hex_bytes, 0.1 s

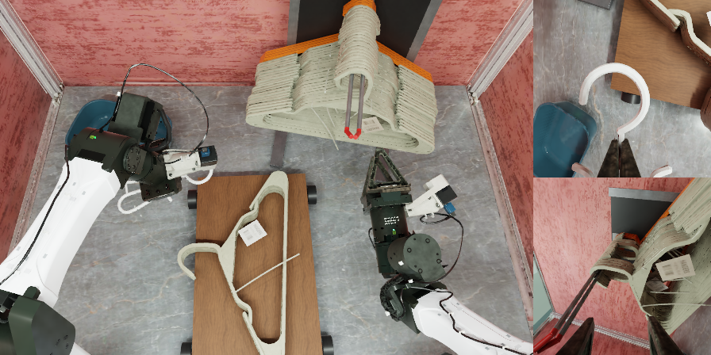R 200 632 352, -9 -22 97, 10 97 23, 50. L -173 726 366, 23 92 30, 23 25 -94, 5. Camera 913, 1 89 45, 100 -1 0

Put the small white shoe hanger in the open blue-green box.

8167837DC8497A67A776B7A0770824813812835FFF
